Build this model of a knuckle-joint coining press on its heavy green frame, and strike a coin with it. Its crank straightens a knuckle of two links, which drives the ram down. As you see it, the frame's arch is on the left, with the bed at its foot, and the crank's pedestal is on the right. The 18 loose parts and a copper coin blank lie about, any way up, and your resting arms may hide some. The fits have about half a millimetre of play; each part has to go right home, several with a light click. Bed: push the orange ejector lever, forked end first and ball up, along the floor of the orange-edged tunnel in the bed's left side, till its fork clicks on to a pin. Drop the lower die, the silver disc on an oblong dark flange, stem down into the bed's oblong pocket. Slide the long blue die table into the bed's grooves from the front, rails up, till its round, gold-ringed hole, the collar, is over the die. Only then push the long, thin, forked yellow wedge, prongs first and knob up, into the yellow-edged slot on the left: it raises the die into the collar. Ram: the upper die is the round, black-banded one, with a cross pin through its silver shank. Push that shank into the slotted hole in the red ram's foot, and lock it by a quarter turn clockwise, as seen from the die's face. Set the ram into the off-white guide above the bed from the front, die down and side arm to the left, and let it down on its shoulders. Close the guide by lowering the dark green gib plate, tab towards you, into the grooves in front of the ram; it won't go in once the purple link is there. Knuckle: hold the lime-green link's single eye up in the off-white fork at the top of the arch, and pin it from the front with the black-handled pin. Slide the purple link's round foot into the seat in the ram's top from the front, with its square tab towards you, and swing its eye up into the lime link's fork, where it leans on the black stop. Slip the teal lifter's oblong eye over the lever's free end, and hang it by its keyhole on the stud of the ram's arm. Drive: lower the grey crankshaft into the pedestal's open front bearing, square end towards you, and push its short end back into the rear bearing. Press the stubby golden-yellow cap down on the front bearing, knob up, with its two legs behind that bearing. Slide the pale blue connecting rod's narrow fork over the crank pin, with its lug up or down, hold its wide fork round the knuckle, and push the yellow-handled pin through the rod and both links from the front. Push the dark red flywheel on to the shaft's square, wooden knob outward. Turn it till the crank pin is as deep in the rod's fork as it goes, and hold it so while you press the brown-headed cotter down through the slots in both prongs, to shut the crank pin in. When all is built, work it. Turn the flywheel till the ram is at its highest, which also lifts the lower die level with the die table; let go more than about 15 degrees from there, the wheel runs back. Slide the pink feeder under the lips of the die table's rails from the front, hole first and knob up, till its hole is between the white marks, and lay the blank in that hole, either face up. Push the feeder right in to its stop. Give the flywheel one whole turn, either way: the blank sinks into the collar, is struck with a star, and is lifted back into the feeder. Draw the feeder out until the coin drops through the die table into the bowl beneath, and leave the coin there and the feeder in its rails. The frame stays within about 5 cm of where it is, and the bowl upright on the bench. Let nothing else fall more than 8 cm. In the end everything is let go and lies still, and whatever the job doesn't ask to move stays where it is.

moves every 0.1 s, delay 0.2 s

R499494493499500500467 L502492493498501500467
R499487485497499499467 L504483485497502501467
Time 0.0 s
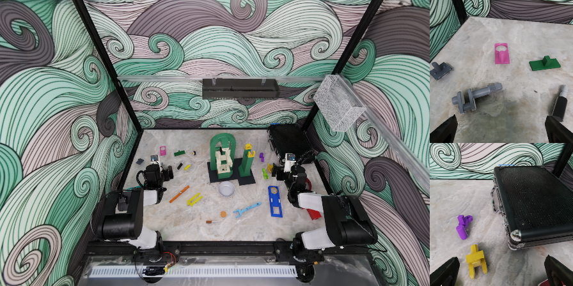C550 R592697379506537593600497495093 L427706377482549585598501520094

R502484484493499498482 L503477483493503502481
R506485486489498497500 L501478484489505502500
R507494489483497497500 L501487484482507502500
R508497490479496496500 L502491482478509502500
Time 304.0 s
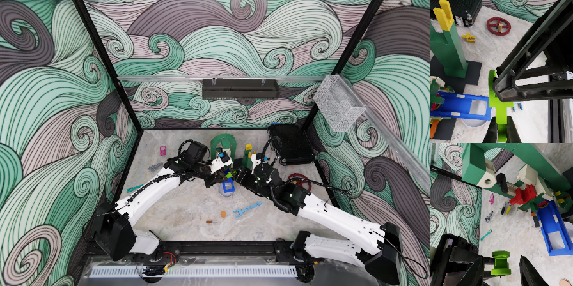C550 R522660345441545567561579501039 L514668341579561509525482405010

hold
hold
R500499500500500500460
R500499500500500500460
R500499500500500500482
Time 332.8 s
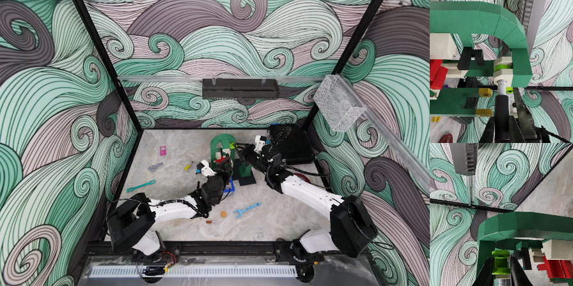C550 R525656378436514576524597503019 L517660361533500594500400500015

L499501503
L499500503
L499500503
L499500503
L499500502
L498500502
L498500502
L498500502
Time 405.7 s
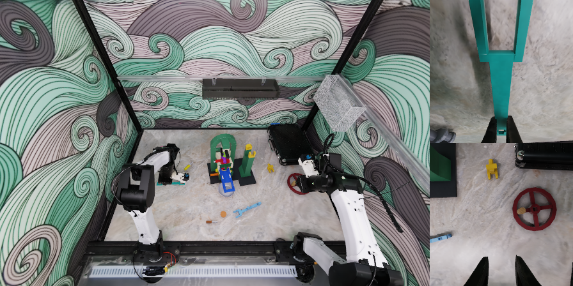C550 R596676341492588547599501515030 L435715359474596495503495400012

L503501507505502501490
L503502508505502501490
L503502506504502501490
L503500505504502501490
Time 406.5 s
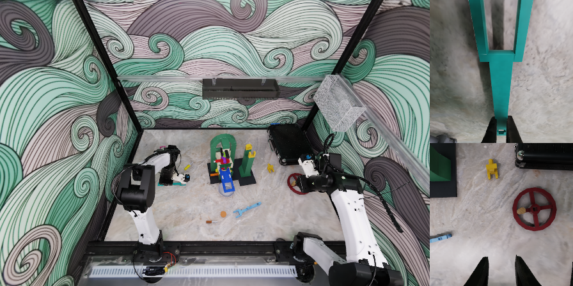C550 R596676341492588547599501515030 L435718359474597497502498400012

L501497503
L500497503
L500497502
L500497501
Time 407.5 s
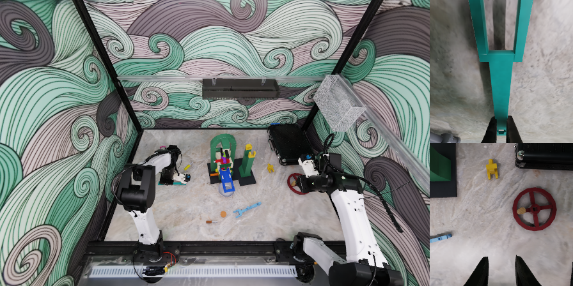C550 R596676341492588547599501515030 L436717360473596500501500400012

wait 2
L500503500
L500506501
L500506501
L499507501500500501490
L499509501
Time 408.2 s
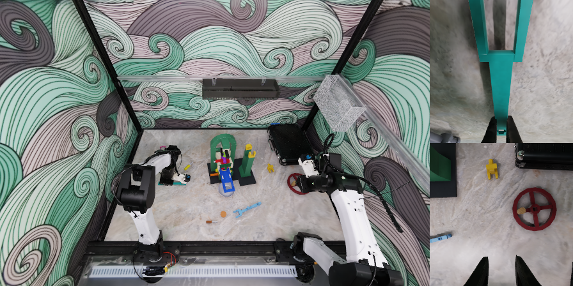C550 R596676341492588547599501515030 L436718360473596500501501400012

L499510500
L500510500
L500509500
L500508499
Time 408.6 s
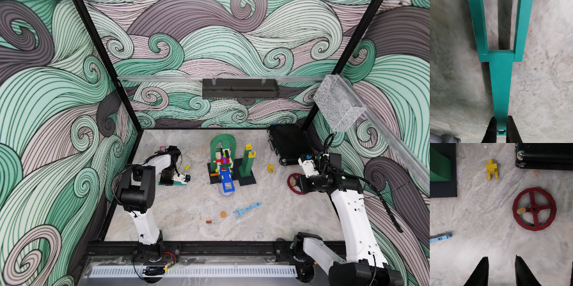C550 R596676341492588547599501515030 L436719361473596502501502400012

L499508499
L499508498
L499508498
L499507498
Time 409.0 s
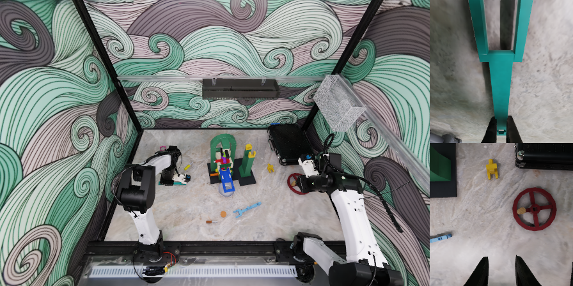C550 R596676341492588547599501515030 L436719361473596502501503400012

L500506498
L500503499
hold
hold
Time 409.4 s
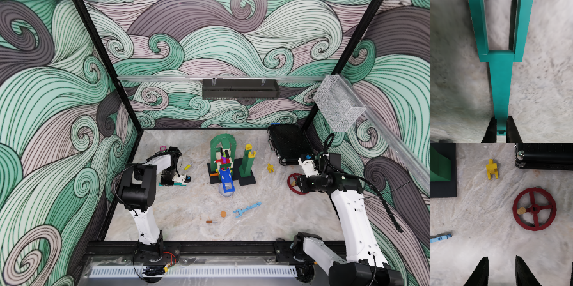C550 R596676341492588547599501515030 L436721360473596500501501400012

L500501500499500500521
L500501500499500500521
L500500500500500500518
hold
hold
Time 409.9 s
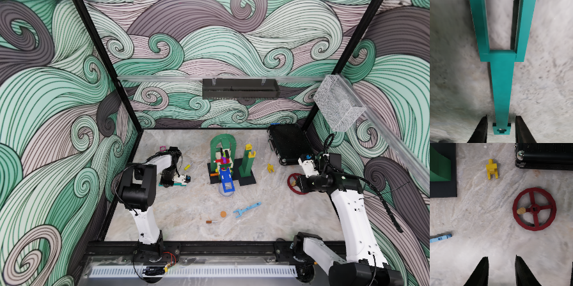C550 R596676341492588547599501515030 L436721361472596501501501400031

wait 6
L500498499
L501496499
L502492499
L503488499
L504484500
L506479503
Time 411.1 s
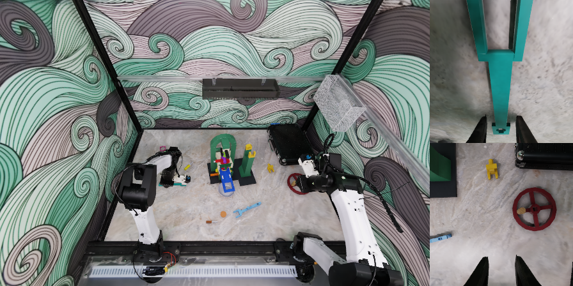C550 R596676341492588547599501515030 L436721360472596499501499400032

L507475506
L507472506503500500500
L507462505505495499508
L507455505506491499508
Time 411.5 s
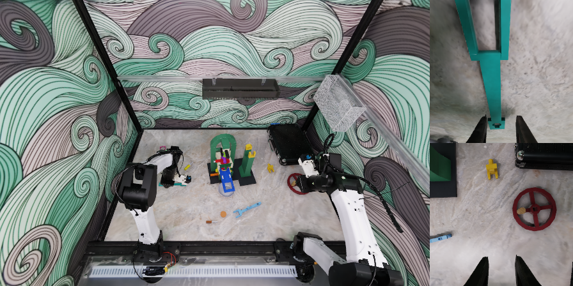C550 R596676341492588547599501515030 L437718359472596497500497400032

L505457503508483498505
L503464501508478497500
L501476497508474497500
L501482497508472497500
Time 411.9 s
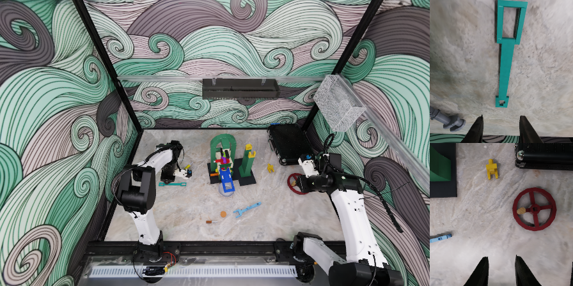C550 R596676341492588547599501515030 L438708361472596499511502401039

L501484500509471497500
L501484503511471497500
L500485505512471497500
L498486505512470497500
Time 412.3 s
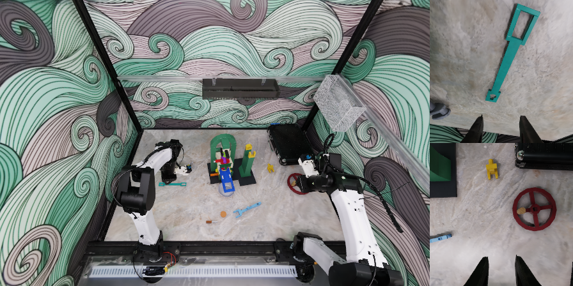C550 R596676341492588547599501515030 L439707359474596495535505407039

L498487505512470497500
L497487505511470497500
L498487505511470497500
L498488505511470497500
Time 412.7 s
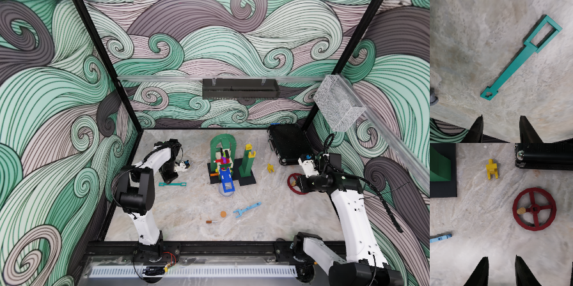C550 R596676341492588547599501515030 L439707359476597495559510420039

L498487506511470497500
L498487506511470497500
L498487506512470497500
L498487507512469497500
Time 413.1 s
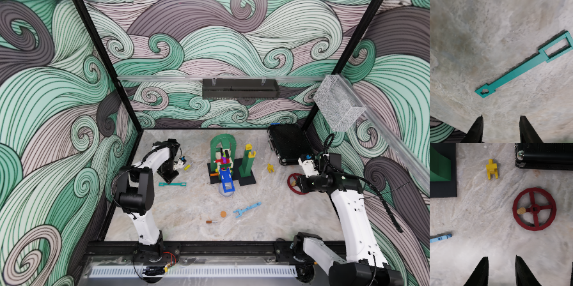C550 R596676341492588547599501515030 L438707358479598494578513439039

L498487507511469498500
L498489507511469498500
L497489507510470498500
L497489507510470498500
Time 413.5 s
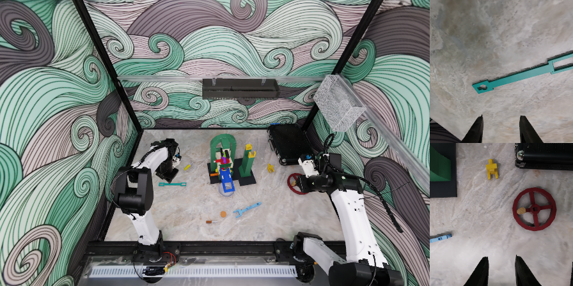C550 R596676341492588547599501515030 L438707358482598494592514464039

L497489507510470498500
L497489507510469498500
L497489507510469498500
L497488507510469498500
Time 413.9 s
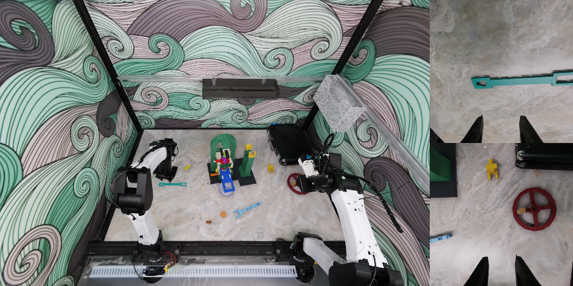C550 R596676341492588547599501515030 L438707358485599494598514490039

L497488507510469498500
L497488507510470498500
L497488508510470498500
L497488508510470499500
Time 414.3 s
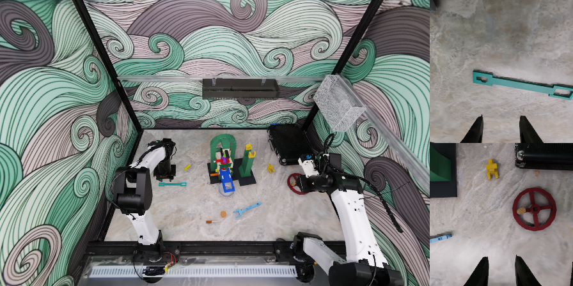C550 R596676341492588547599501515030 L438707357488599493597513519039

L497489508510469499500
L496489508509469499500
L496489508509469498500
L495489508509469498500
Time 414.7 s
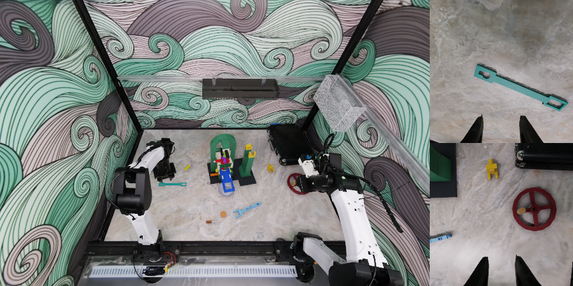C550 R596676341492588547599501515030 L438707357490599493589512545039

L496489508509469499500
L496489508509470499500
L497489508509470499500
L496489508509469499500
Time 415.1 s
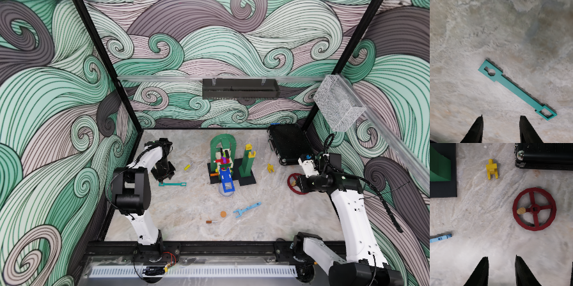C550 R596676341492588547599501515030 L437707357493600493573510568039

L496489507508469499500
L496490507508469499500
L495491506507469499500
L495492507507469499500
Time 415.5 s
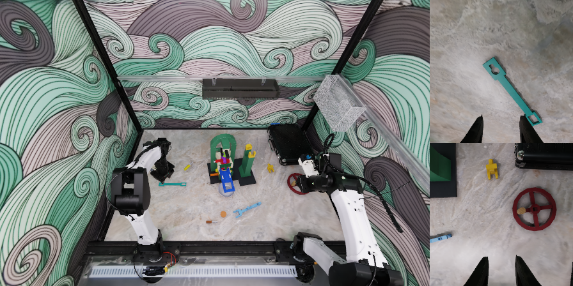C550 R596676341492588547599501515030 L437707358495600494552507585039

L495494506507470499500
L496496506507470499500
L496500505506472499500
L496502506506474499500
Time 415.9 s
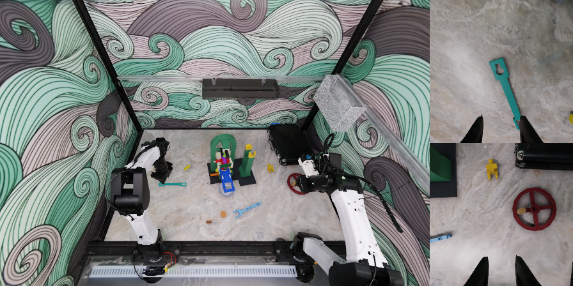C550 R596676341492588547599501515030 L437707358498600495526505596039

L496503507506480499500
L496503507506486500500
L496503507505490500500
L496504506505493500500
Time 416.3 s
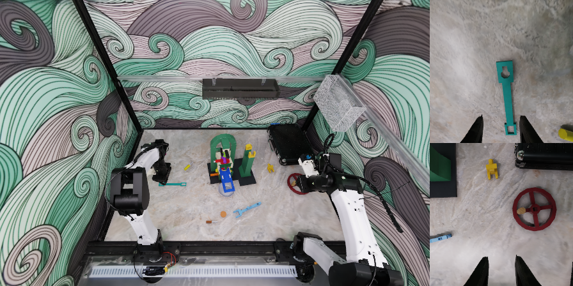C550 R596676341492588547599501515030 L437710358500600496507504600039

L496504506504494500500
L496505505504495501500
L496502506504496501500
L496501505503496501500
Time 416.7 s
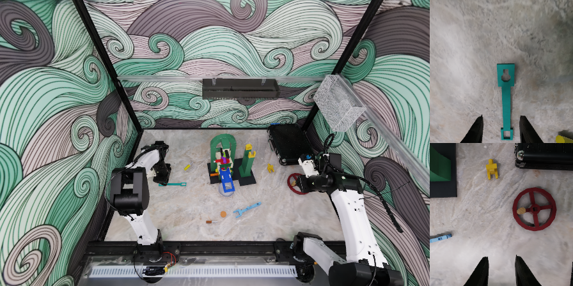C550 R596676341492588547599501515030 L437712358500600498502502600039

L496498505503497501500
L496498504502498501500
L496498504
L496498504
